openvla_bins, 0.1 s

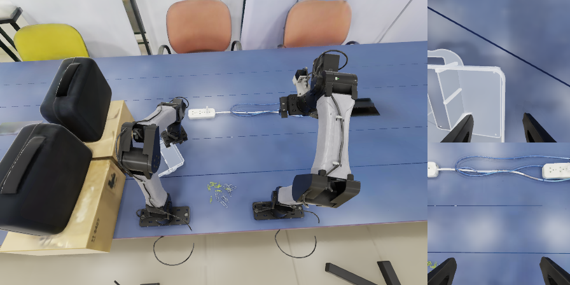R 285 -113 696, -1 8 100, 100 -4 2, 92. L -187 8 922, -17 50 85, 85 -36 38, 56. Camera 835, -3 -53 -84

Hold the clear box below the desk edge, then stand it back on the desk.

128 128 128 128 128 128 255 128 130 130 128 128 129 156
